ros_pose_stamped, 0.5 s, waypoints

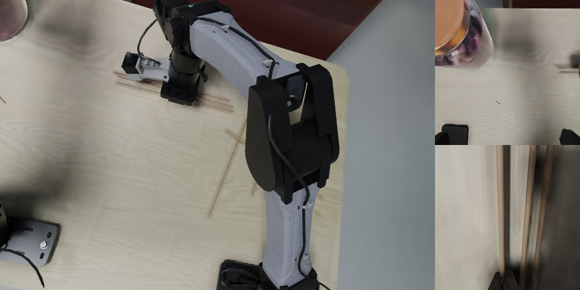R 346 6 14, 0 1 -100, 100 0 0, 3. L 279 301 306, 46 1 -89, 2 -100 -1, 92. Camera -7 7 702, 36 -14 -92, 18 -96 22
right_pose: {position: {x: 0.3456, y: 0.0056, z: 0.0136}, orientation: {x: -0.706, y: -0.708, z: -0.001, w: 0.004}}
right_gripper: {position: 0.0027}
left_pose: {position: {x: 0.2788, y: 0.3013, z: 0.3063}, orientation: {x: -0.971, y: -0.009, z: -0.237, w: 0.005}}
left_gripper: {position: 0.0920}

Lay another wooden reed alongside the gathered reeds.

right_pose: {position: {x: 0.3464, y: 0.0063, z: 0.0146}, orientation: {x: -0.706, y: -0.708, z: -0.002, w: 0.003}}
right_gripper: {position: 0.0177}
